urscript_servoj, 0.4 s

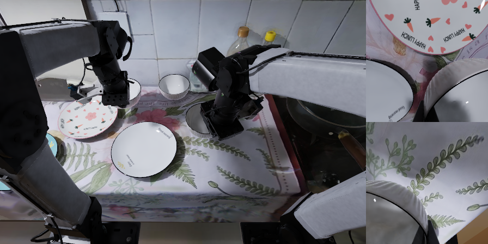R joints 35 85 62 -57 1 101, 239 -66 101, 16 9 -98, -90 -40 -18, 5. L joints -6 95 75 -58 -3 -104, 342 201 110, 20 3 -98, 97 13 20, 5. Camera -88 14 544, 64 1 -77, 0 -100 -1
servoj([0.6139, 1.4779, 1.0885, -0.9939, 0.0243, 1.7556]) # right
rq_move(243) # right
servoj([-0.1050, 1.6657, 1.3098, -1.0187, -0.0469, -1.8144]) # left
rq_move(241) # left

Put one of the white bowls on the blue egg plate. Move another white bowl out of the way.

servoj([0.5027, 1.5578, 1.1819, -1.0289, 0.0069, 1.6287]) # right
rq_move(255) # right
servoj([0.0565, 1.5207, 1.1705, -1.0492, -0.0006, -1.6038]) # left
rq_move(255) # left
